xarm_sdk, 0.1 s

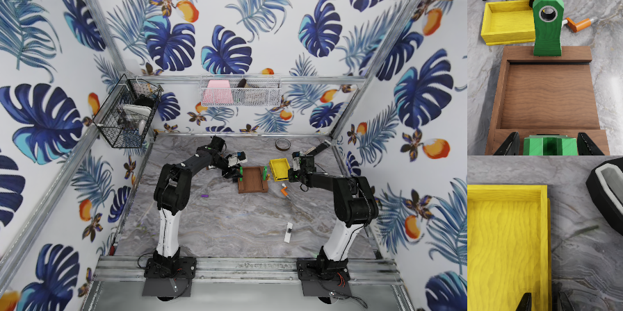R 454 -258 31, 63 10 -77, 15 -99 0, 23. L 412 27 102, 3 -77 -64, -100 -5 1, 49. Camera -137 54 907, 63 0 -78, 1 -100 0
right.set_servo_cartesian([454.0, -258.0, 30.9, -179.8, -39.9, 8.7])
right.set_gripper_position(206)
left.set_servo_cartesian([411.9, 27.2, 102.1, 179.3, -50.0, -86.6])
left.set_gripper_position(440)

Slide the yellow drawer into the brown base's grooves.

right.set_servo_cartesian([454.0, -258.3, 30.9, -179.9, -39.9, 8.5])
right.set_gripper_position(189)
left.set_gripper_position(420)
